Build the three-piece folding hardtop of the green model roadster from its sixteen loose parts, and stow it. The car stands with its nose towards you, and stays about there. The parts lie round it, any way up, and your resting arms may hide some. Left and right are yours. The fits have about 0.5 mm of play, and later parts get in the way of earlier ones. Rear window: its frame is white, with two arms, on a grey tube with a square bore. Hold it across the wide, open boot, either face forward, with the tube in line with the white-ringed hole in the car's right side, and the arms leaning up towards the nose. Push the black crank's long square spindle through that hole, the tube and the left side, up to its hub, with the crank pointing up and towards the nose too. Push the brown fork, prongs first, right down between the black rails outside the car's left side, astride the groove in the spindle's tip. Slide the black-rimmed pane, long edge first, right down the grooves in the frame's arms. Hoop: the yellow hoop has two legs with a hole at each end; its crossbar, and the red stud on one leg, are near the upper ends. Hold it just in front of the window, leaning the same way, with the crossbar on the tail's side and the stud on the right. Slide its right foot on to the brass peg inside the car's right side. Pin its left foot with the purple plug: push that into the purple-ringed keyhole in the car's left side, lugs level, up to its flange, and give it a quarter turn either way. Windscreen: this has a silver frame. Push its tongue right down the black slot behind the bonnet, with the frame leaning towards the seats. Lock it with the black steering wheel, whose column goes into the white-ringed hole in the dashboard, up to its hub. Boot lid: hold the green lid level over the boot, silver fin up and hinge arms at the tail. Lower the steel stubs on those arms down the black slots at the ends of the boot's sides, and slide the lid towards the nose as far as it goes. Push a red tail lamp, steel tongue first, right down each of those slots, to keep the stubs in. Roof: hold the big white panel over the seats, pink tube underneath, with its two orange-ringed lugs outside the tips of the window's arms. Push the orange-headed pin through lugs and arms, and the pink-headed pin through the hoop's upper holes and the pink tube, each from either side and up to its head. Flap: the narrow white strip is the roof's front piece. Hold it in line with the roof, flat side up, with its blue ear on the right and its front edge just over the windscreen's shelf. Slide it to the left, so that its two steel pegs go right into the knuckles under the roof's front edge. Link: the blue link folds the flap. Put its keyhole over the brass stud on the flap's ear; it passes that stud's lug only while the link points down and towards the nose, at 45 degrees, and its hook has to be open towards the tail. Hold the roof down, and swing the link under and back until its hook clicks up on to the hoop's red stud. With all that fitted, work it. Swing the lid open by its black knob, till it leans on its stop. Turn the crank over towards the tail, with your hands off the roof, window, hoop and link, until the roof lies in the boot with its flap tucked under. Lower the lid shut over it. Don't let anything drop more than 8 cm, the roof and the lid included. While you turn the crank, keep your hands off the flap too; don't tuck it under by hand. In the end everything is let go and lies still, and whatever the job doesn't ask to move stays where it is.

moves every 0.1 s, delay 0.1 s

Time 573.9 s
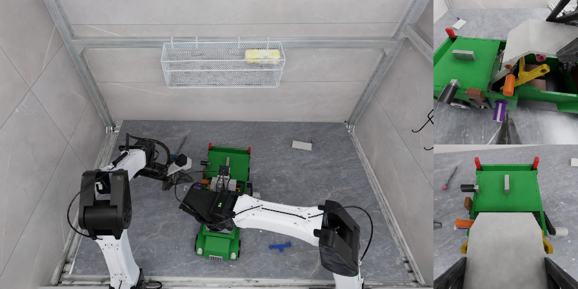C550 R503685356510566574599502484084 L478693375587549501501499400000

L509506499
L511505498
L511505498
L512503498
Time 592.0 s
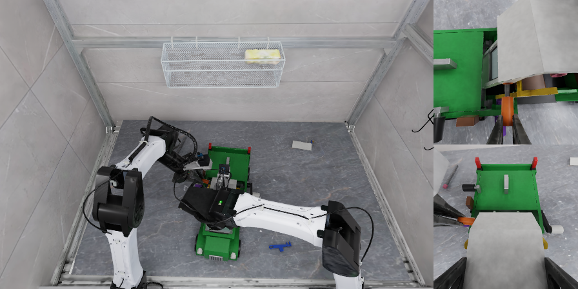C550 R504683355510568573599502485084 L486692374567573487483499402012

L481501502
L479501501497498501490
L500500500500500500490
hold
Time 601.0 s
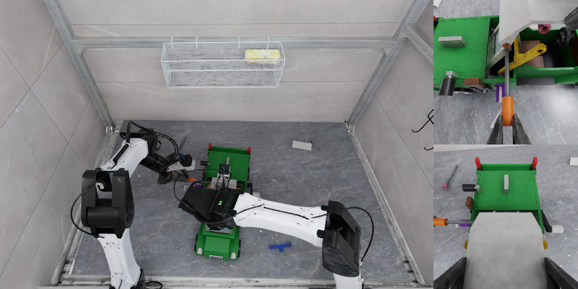C550 R504683355510568573599502485084 L473692375571570495488505401012

L487505503
L488505503
L487505503
L487505503
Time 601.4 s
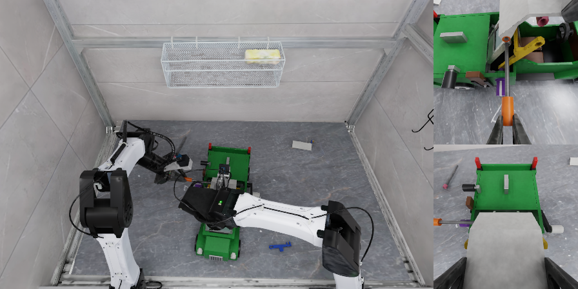C550 R504683355510568573599502485084 L470692375570571496488506401012

L490505503
L491504502
L492503501498502499490
L491502502498502499490
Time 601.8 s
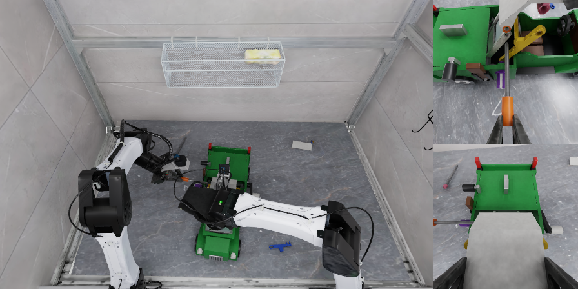C550 R504683355510568573599502485084 L468692376569572496488506401012

L489502502498501499490
L492502501
L495502500498502499490
L497502500498502499490
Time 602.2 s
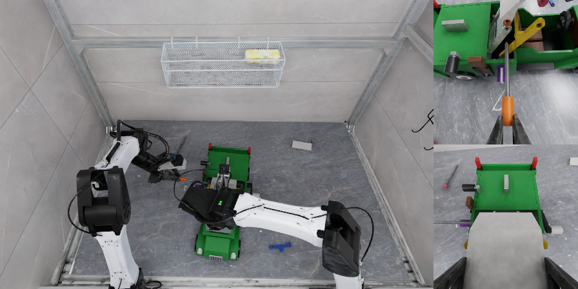C550 R504683355510568573599502485084 L465693376569572496488506401012

L498502501497502499490
L498502501497501499490
L498502501498501499490
L498502500
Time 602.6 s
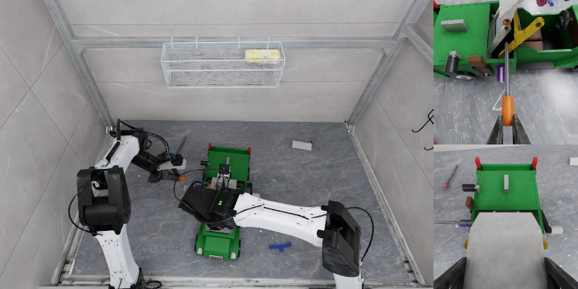C550 R504683355510568573599502485084 L465692377569572495487506401012

L498502500
L499502500
L499502500
hold
hold
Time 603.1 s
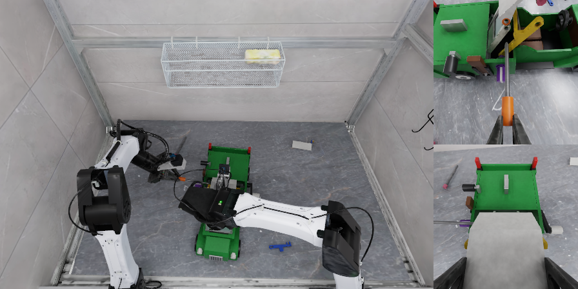C550 R504683355510568573599502485084 L465693376569572495487506401012

hold
hold
hold
hold
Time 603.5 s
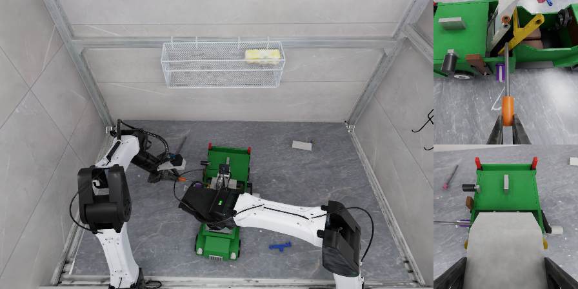C550 R504683355510568573599502485084 L465693377569572494487504401012

hold
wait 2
R501502501
R502504503
R502504502
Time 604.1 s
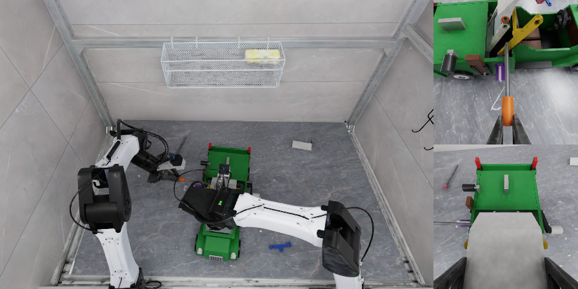C550 R504683355511568573599501485084 L465693376569572493486504401012

R501502502
hold
hold
R499501501
R498503502
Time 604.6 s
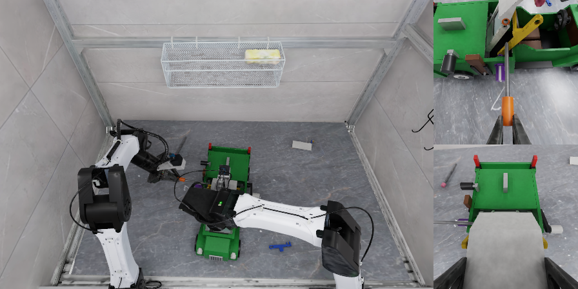C550 R504684355511568573599501485084 L465693376569572493486504401012

R498503501
R498502501
R499502501
R499502501
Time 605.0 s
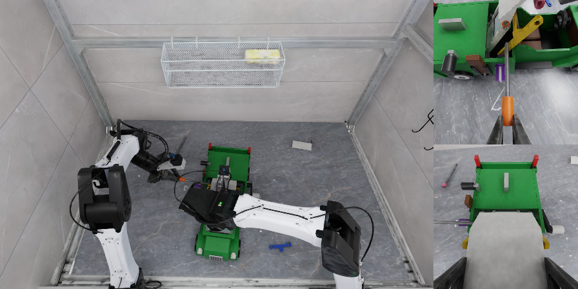C550 R504684355510568573599502485084 L465693376569572494487504401012

R500502501
R500502501
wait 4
R500501500
R500502500
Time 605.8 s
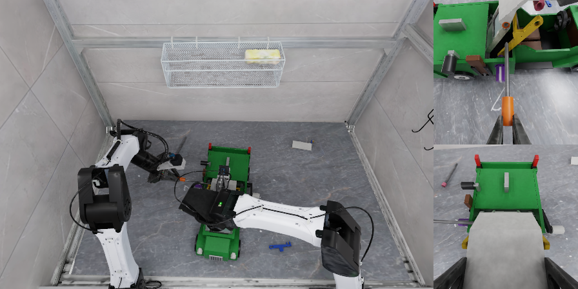C550 R504684355510568573599501485084 L465693376570572494487504401012

R500502500
hold
hold
hold
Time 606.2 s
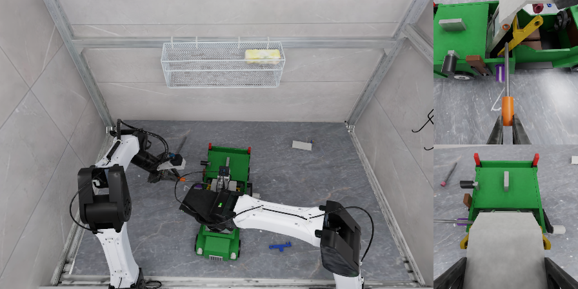C550 R504685355510568573599501485084 L465693376570572494487504401012

hold
R500501500
R500504500
R500506500499501500490
R500506500
R499505501
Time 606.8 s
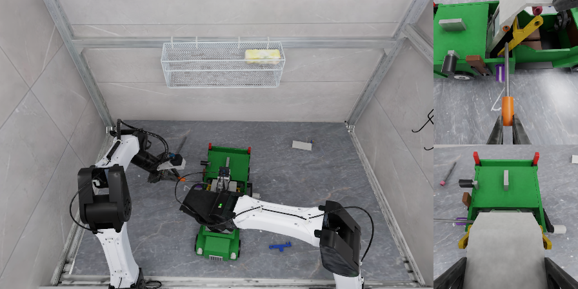C550 R504686355510568573599501485084 L465693376570572494487504401012

R499505501
R499504500
R499505500
R499505500
R499505500
R499505500
R499505500
R499504500
R499504500
R499504500
R499504500
R500504500
R499503500
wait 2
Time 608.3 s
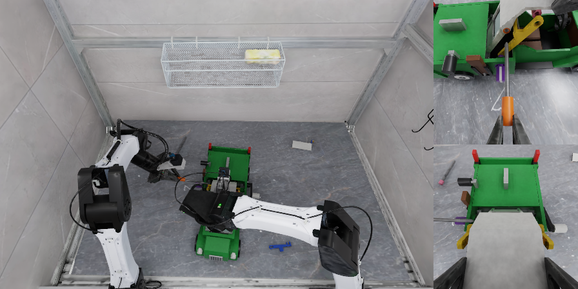C550 R504687355511568572599501485084 L465693377570572494487504401012

hold
hold
R500500501
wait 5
L502501499499500497490
R499498501 L504501499498500494490
L506502499498500492490
L508502498498500491490
L507500498499500493490
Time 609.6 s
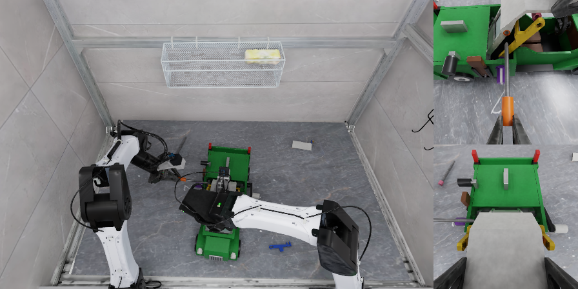C550 R504687355511568572599501484084 L466694377573568493487503401012

L505500497499500495490
L503501496499500497490
L502502496
L502503495
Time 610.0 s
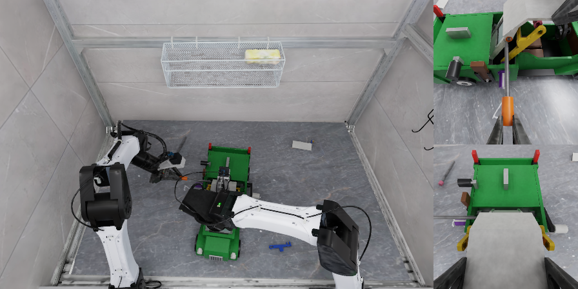C550 R504687355511568572599501484084 L467693377575565494488504401012

L501503495
L501503495
L501503495
L501503495
L501503495
L501503496
L501501497
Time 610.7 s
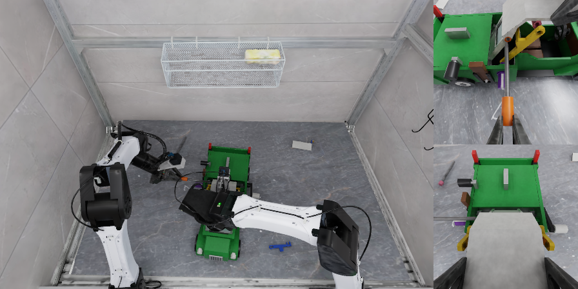C550 R504687355511568572599501484084 L467694377576565493488503401012

L500500499
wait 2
L502499499
L504497499500501500490
L504498499
L504498499
L502498499
L502498499
L502498499
L503498499
L502498499
L502498499
L502498499
L503498499
L503498499
L502498499
L502498499
L502498499
L502498499
L502498499
L502498499
L502498499
L501498500
L500498500
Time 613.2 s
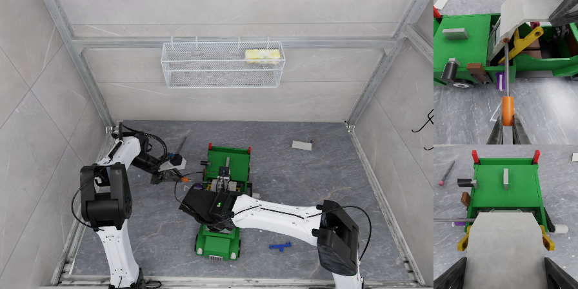C550 R504687355511568572599501484084 L468694376576565492487503401012

L499498500
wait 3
L499498501
L500498501
L500497502
L500497502
L500497502
L500497502
L500497502
L500498502
L500498502
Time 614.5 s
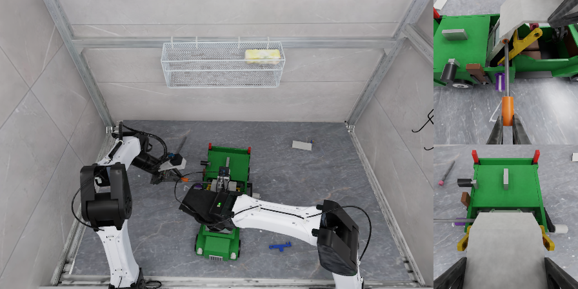C550 R504687355511568572599501484084 L468693376576564492487503401012

hold
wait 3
L500500501498500499490
L499501501495500498490
L499502501495500498490
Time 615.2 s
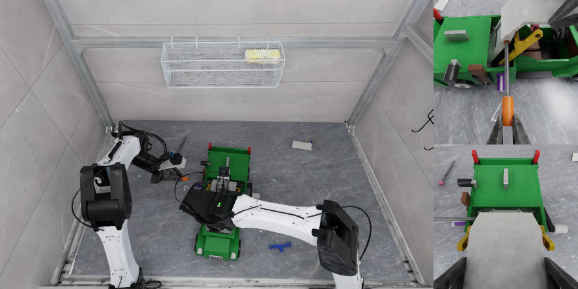C550 R504687355511568572599501484084 L468692377576564492487503401012

L499506499495500498490
L499508497496500499490
L499507498497500499490
L498508499
